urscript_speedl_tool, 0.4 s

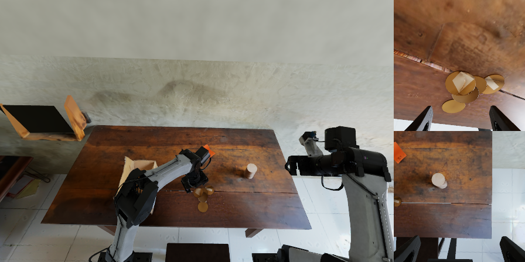R 401 552 323, 0 89 45, 100 0 0, 95. L 21 802 348, 17 98 -6, 87 -12 48, 67. Camera 867, 2 74 67, 100 -3 0

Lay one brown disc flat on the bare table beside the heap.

speedl(in_tool([0.000, 0.000, 0.000, 0.00, 0.00, 0.00]), a=5) # right
rq_move(0) # right
speedl(in_tool([-0.001, 0.001, 0.000, 0.00, 0.00, 0.00]), a=5) # left
rq_move(77) # left
